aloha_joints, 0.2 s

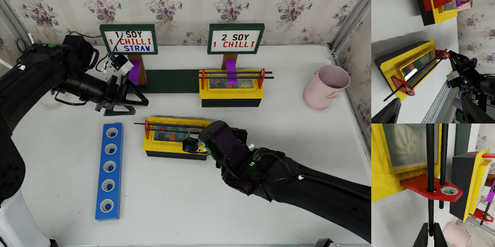R joints 44 88 46 -13 34 -52, 317 -121 94, 74 -6 -67, 67 -6 74, 6. L joints -7 115 94 -66 57 6, 370 118 166, -7 -83 -55, -22 -52 82, 80. Camera 8 -9 717, 49 0 -87, 0 -100 0
[-0.121, 2.006, 1.646, -1.154, 0.992, 0.099, 0.96, 0.769, 1.530, 0.804, -0.235, 0.595, -0.903, 0.07]

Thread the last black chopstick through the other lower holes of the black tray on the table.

[-0.121, 2.006, 1.646, -1.154, 0.992, 0.099, 0.96, 0.775, 1.534, 0.811, -0.244, 0.597, -0.897, 0.00]
